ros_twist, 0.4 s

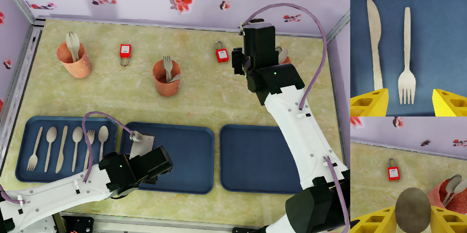R 490 -205 235, 72 -8 -69, 7 -98 18, 31. L 193 68 75, 34 -6 -94, -7 -100 4, 43. Camera 57 -23 879, 34 1 -94, 7 -100 1

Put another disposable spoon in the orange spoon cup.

right_twist: {linear: {x: 0.071, y: -0.084, z: 0.078}, angular: {x: -0.05, y: -0.39, z: 0.01}}
right_gripper: {position: 0.000}
left_twist: {linear: {x: 0.001, y: -0.001, z: 0.001}, angular: {x: 0.00, y: 0.01, z: 0.00}}
left_gripper: {position: 0.042}
